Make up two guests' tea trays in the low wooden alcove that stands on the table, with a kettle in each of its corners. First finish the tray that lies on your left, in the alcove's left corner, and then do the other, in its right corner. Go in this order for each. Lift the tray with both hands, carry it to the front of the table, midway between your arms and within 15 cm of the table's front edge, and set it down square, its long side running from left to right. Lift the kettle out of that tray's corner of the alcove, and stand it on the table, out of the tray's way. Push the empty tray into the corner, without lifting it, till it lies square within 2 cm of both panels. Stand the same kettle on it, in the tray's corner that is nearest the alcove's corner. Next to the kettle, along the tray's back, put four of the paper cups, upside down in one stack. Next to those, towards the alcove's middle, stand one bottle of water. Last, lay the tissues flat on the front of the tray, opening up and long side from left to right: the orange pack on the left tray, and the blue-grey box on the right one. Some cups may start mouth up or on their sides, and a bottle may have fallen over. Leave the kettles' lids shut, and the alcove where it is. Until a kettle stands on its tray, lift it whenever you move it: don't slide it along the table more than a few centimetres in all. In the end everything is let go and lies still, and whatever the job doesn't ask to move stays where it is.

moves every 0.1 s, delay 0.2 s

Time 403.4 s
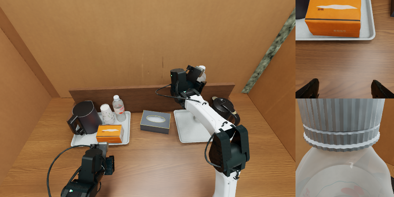C548 R567626399576515563565497424063 L449673320499570571600500502054

R498545504493501497490
R498552503492500497490
R498554502494499498490
R500558500495498498490
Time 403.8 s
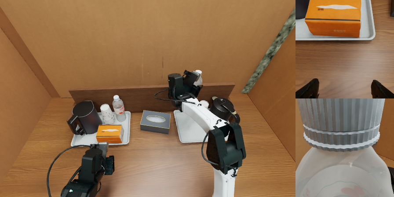C548 R567635401576515564565499424063 L449673320499570571600500502054

R500562500493498497490
R501565500491498497490
R501562500491498497490
R502549499493498498490
